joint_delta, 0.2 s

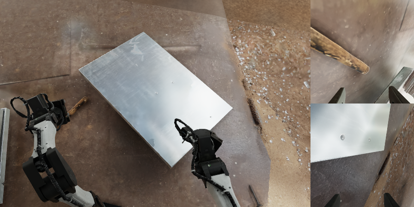R joints 24 79 52 -27 25 -51, 347 -150 159, 67 -16 -73, 66 -33 67, 54. L joints 42 103 68 -21 19 -78, 370 485 96, 61 11 -78, 71 36 61, 54. Camera 53 1 1081, 39 9 -91, 22 -98 0

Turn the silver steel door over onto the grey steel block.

R573517514569558525501 L480479463569552530501
